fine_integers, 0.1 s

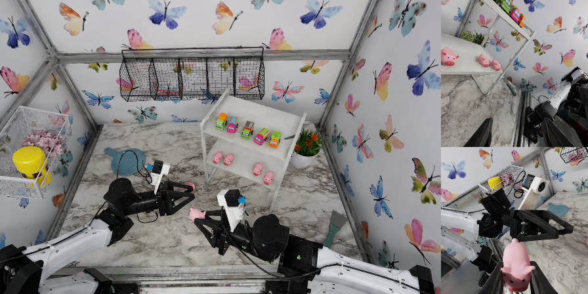R 127 -16 302, 45 89 -11, 78 -45 -44, 26. L 228 28 254, 20 -98 -1, -78 -16 61, 52. Camera -122 -61 893, 63 -1 -77, -1 -100 0
12749,-1628,30234,-17324,-5706,-11621,2561,22841,2847,25365,15436,-5730,8679,5204

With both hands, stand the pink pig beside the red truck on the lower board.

12121,-1924,29354,-17269,-6814,-12283,2230,22009,2551,26130,14880,-6924,9710,5246
